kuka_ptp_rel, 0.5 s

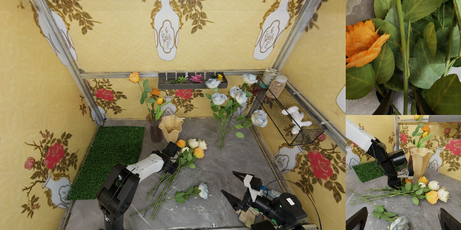R joints 13 10 26 -25 -35 -5, 161 -173 260, 68 73 -12, 73 -68 1, 94. L joints -36 111 71 -31 0 0, 340 62 32, 27 -19 -94, -58 -82 0, 30. Camera -50 62 877, 70 -2 -72, -3 -100 0

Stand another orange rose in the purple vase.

R: GRIP(94.1)
L: PTP_REL {A1 -0.11, A2 -0.07, A3 -0.13, A4 0.12, A5 -0.14, A6 -0.17}
L: GRIP(0.0)
